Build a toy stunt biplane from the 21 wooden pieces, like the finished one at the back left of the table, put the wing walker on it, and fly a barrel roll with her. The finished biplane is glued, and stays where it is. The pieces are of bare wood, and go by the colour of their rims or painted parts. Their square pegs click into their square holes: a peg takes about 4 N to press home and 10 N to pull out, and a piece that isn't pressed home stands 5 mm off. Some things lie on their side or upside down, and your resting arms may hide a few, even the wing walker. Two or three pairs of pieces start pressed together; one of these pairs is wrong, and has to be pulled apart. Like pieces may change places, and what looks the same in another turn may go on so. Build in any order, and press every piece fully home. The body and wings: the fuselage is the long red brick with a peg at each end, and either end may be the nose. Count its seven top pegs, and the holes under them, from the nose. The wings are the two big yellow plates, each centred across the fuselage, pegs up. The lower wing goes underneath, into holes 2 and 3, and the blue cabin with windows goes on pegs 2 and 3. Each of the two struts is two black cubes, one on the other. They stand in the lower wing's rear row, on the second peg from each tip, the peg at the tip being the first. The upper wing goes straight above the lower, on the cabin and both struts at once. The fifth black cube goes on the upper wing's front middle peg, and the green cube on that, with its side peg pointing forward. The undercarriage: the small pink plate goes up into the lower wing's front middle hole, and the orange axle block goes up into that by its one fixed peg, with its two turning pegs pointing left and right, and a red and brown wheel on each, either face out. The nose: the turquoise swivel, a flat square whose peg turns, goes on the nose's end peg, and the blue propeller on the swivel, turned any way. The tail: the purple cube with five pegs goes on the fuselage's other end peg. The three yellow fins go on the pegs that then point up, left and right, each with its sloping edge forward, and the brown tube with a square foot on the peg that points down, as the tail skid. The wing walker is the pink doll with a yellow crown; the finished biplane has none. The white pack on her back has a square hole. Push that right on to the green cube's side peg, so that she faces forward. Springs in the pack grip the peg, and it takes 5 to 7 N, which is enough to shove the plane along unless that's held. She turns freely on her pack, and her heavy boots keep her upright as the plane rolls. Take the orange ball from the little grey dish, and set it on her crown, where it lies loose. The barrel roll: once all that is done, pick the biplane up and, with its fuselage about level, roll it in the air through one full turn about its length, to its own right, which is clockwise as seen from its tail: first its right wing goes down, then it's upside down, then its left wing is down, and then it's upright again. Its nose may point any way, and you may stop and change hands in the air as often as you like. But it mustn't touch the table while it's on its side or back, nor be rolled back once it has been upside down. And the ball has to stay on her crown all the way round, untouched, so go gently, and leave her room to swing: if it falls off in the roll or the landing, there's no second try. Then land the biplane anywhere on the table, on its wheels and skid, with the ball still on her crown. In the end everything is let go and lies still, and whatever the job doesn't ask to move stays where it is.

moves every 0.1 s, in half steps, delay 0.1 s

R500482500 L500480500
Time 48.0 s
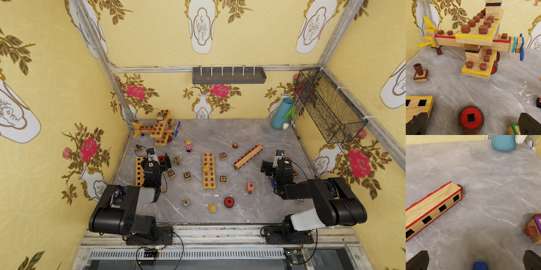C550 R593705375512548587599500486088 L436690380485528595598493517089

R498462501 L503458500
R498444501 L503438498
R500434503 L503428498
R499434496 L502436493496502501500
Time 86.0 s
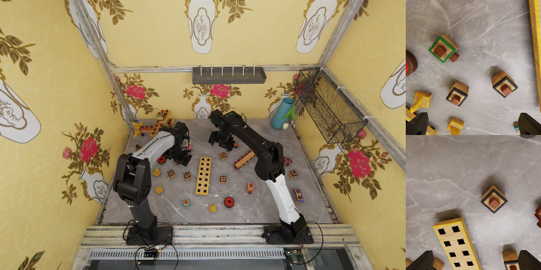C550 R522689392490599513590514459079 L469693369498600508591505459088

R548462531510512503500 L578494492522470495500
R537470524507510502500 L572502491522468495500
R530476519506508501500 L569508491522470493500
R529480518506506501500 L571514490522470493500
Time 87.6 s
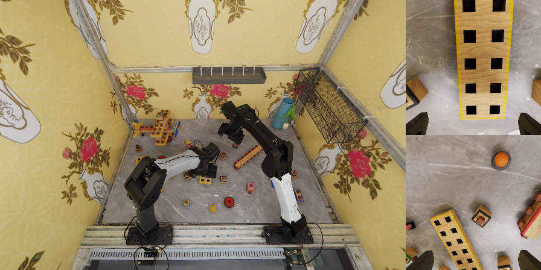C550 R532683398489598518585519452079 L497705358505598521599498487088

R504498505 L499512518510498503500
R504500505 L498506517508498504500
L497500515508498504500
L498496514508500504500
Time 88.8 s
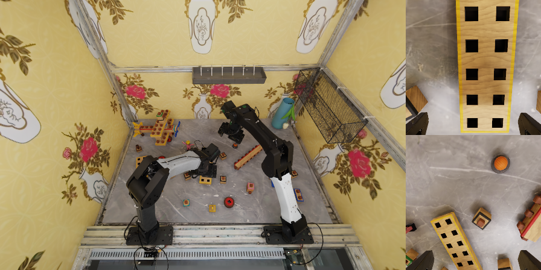C550 R533683399490598520585519451079 L497707361503597525599500488088

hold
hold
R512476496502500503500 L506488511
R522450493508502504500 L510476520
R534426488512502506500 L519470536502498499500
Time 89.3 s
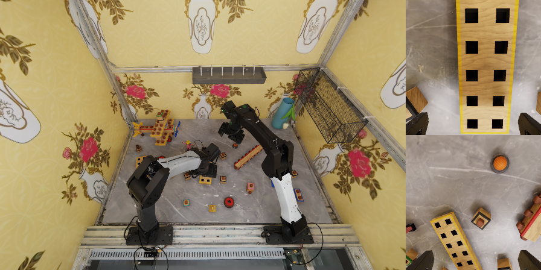C550 R534682398490597520585519451079 L498707362503597526599500488088

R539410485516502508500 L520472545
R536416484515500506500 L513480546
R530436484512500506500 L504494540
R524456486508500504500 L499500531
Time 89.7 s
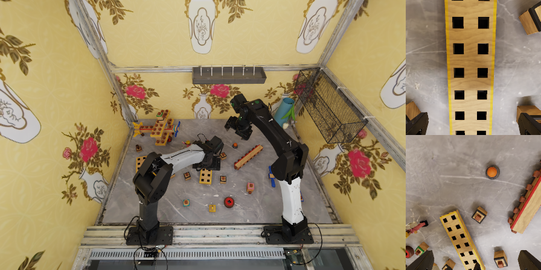C550 R540668396487595529583527451079 L503702370505596528599498489088

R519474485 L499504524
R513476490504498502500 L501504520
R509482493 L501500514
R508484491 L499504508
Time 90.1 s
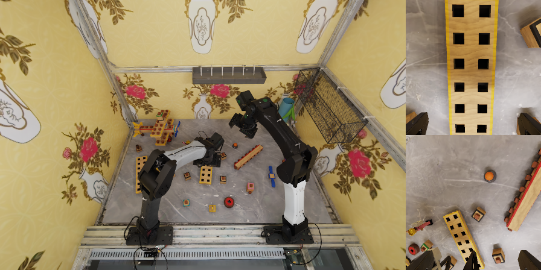C550 R544662395486593533582530451079 L503703374503596527599500489088

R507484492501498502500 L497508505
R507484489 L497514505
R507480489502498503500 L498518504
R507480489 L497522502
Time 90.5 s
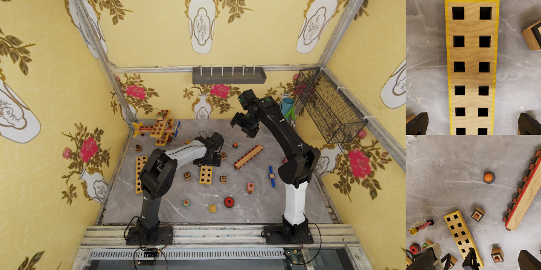C550 R545660394486593534581531451079 L503704375503596526599500489088

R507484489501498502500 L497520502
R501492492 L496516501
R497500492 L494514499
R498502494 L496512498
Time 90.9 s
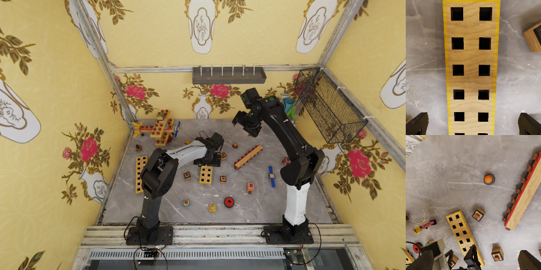C550 R546657394485592536581532451079 L503705375503596527599500489088

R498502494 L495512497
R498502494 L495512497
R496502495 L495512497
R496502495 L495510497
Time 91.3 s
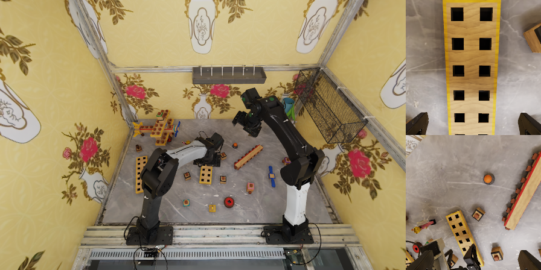C550 R546657393485592536581532451079 L503706375503596527599500489088

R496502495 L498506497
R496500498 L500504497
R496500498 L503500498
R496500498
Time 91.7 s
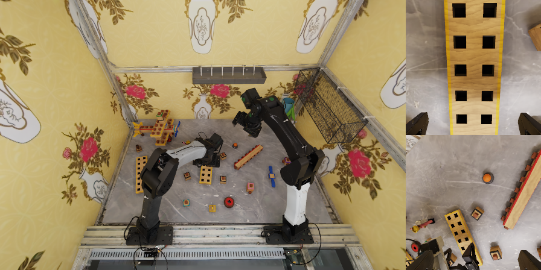C550 R546657393485593535582531451079 L503707375503597526599500488088

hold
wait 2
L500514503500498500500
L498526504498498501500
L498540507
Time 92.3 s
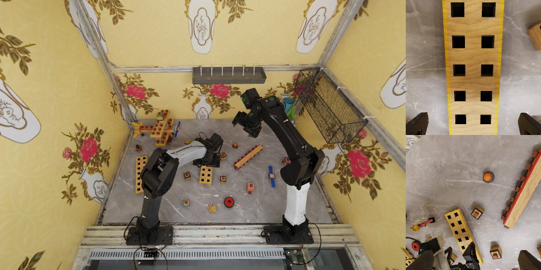C550 R546657393485593535582532452079 L503708375503597526599500488088

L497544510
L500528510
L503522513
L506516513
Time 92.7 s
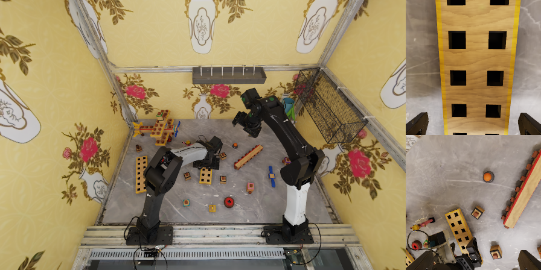C550 R546657393485593535582532452079 L502714376502597524599501489088

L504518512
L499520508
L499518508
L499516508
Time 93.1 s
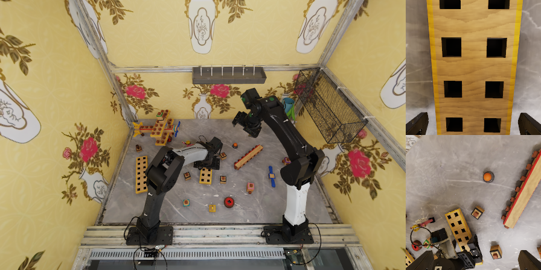C550 R546657393485593535582532452079 L503717377502597524599501489088

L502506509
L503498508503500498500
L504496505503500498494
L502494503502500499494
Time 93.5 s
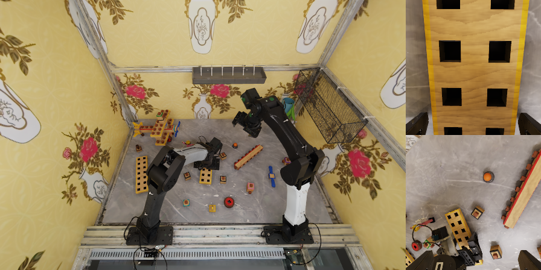C550 R546657393485593535582532452079 L503718377502597525599500489087

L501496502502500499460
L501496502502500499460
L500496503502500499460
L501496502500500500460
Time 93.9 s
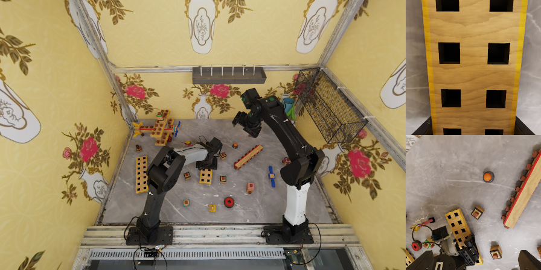C550 R546657393485593535582532452079 L503718378503597525599500489063

L501496502502500499460
L500496503502500499460
L501496502
L501496502
L501496502
L500496500
L501496502
L501496502
L500496500
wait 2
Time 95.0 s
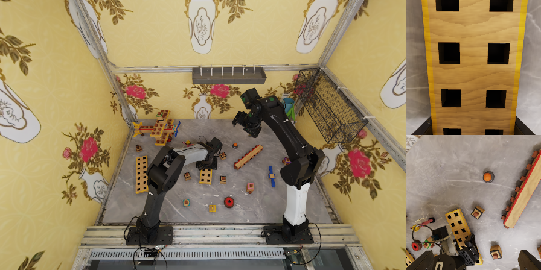C550 R546657393485593535582532452079 L503718378503597525599500489063

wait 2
L501478502
R498498501 L502458503
L503440500505508493490
L507420499510518487490
